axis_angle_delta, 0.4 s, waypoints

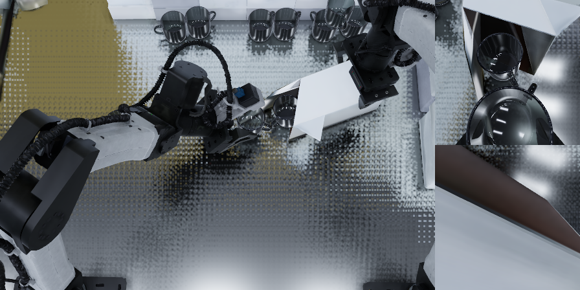R 399 -213 63, -4 8 -100, -94 -35 1, 86. L 323 -5 48, 21 -78 -59, -96 -27 1, 51. Camera -9 16 852, 34 4 -94, 2 -100 -4

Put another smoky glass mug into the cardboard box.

right position: 0.0 0.0 0.0; rotation: -0.33 -0.05 0.94 0.1; gripper: 8.1
left position: 2.1 -4.9 -0.2; rotation: -0.01 -0.04 -1.00 3.1; gripper: 4.5
